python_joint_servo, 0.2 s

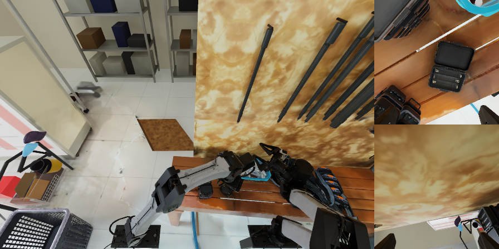R joints -19 67 17 45 -53 96, 325 -279 204, 83 56 -6, -15 12 -98, 87. L joints -65 129 119 -72 -4 -31, 209 -115 108, 12 -10 -99, -56 -83 1, 87. Camera -79 67 854, 67 1 -74, 0 -100 -2
right.servo_j([-0.329, 1.176, 0.294, 0.786, -0.918, 1.671])
right.gripper.move(0.087)
left.servo_j([-1.138, 2.259, 2.077, -1.252, -0.065, -0.547])
left.gripper.move(0.087)

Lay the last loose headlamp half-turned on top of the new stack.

left.servo_j([-1.156, 2.277, 2.032, -1.124, -0.080, -0.421])
